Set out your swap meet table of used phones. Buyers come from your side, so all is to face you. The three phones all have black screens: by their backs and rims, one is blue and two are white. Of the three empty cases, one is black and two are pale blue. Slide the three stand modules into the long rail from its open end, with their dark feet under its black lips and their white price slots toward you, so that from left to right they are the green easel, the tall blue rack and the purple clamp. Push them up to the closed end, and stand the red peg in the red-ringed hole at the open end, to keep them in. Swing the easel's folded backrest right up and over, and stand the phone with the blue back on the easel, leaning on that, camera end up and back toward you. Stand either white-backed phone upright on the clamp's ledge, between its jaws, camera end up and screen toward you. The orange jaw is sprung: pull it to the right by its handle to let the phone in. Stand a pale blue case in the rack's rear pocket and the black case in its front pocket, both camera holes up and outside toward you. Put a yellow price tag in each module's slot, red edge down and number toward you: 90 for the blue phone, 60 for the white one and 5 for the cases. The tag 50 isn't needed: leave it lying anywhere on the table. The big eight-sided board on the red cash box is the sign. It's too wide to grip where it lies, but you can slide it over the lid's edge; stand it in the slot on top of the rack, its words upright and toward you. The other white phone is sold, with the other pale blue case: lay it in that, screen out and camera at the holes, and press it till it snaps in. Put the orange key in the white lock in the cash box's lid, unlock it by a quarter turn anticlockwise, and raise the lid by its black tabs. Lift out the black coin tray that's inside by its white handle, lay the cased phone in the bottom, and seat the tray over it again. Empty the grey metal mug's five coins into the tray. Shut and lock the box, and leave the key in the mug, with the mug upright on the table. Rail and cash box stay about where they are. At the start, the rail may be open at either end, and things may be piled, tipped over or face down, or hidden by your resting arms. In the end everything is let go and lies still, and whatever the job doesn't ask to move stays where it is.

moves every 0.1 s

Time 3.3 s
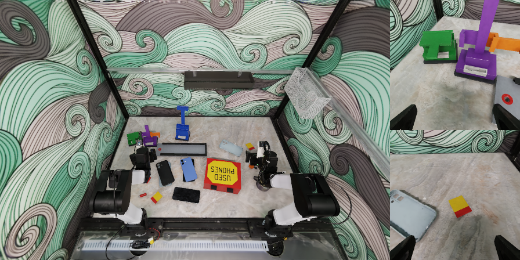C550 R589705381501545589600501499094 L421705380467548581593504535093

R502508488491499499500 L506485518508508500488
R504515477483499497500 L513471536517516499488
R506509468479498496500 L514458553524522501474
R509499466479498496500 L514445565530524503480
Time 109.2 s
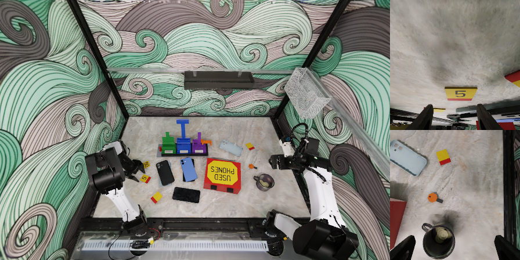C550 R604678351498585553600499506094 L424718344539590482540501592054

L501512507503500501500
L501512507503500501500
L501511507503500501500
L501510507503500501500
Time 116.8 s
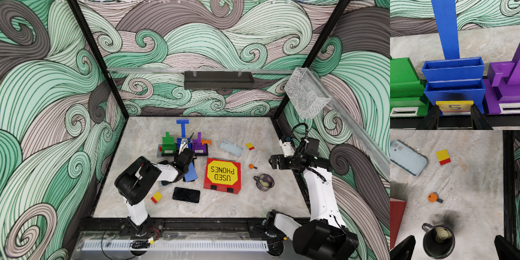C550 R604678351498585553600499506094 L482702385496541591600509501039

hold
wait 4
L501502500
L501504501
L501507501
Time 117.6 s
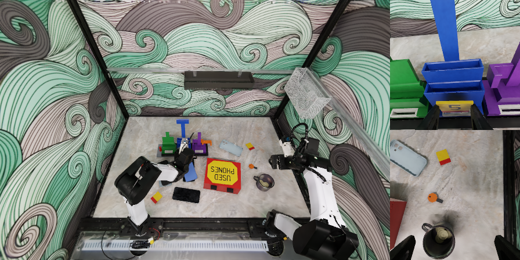C550 R604678351498585553600499506094 L483702385496541591600509501039

L500510501
L501512500
L502512498
L503511498
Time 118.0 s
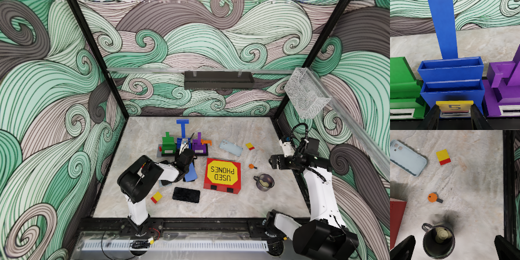C550 R604678351498585553600499506094 L483704386496540591600509501039

L504511498
L501512499499501501500
L499512500
L499509499499500500500
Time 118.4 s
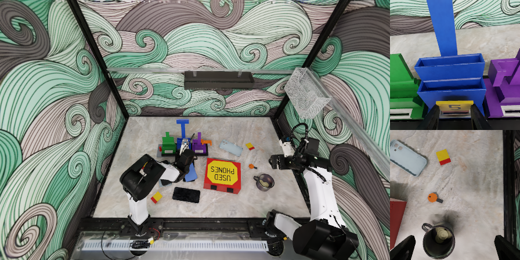C550 R604678351498585553600499506094 L483706386495540591600509501039

L500508498
L500508497
L500508497
L500508497
L500508497
L501508497
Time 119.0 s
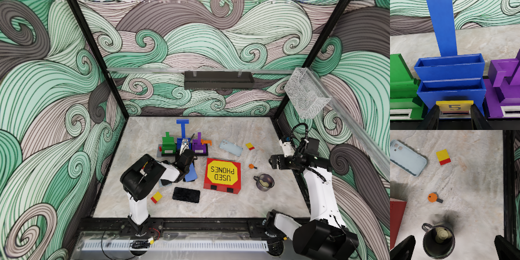C550 R604678351498585553600499506094 L483706386495540592600509501039

L500508497
L500508497
L499507497497501501500
L500507497497501501500
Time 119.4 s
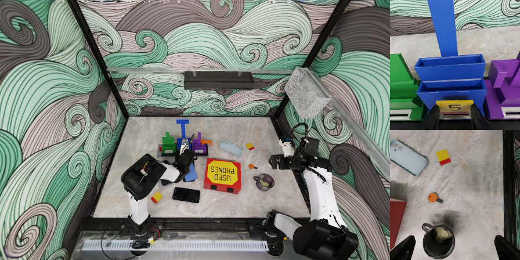C550 R604678351498585553600499506094 L483706386495539592600509502039

L500507497497501501500
L500506497497501501500
L499506497497501501500
L500502498
hold
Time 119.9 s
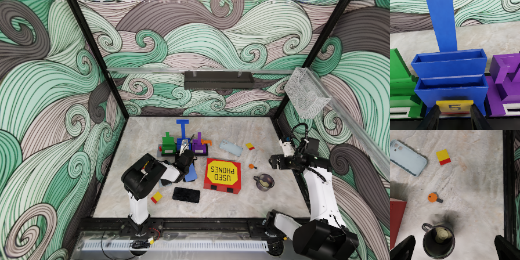C550 R604678351498585553600499506094 L483708386496541591600509501039

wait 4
L499498500
L499498500
L499498500
L499498500
L499498500
L500498500
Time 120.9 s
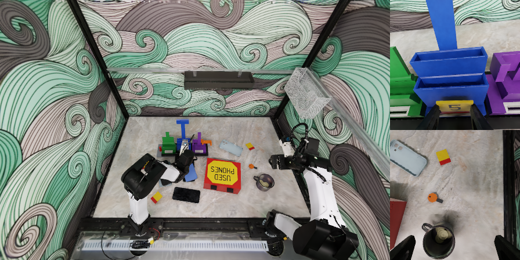C550 R604678351498585553600499506094 L483708386496542591600509500039

L500498500501500501514
L499498500501500500510
L500497501502500500505
L502493503503500499500
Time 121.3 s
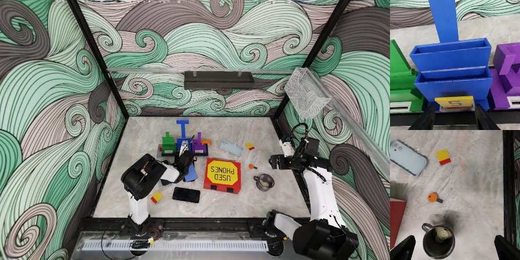C550 R604678351498585553600499506094 L482710385495544589599511500050

L503492504503500498500
L502492504503500498500
L502492504503500498500
L503492504503500498500
L502493503503500499500
